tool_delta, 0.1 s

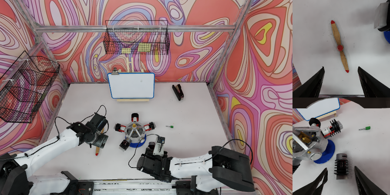R 40 816 307, -11 59 80, 96 27 -7, 61. L -273 783 352, -12 93 35, 94 22 -26, 75. Camera 881, 0 77 64, 100 0 0

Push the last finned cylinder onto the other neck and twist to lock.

R500502500500500500501 L524504519485507498501
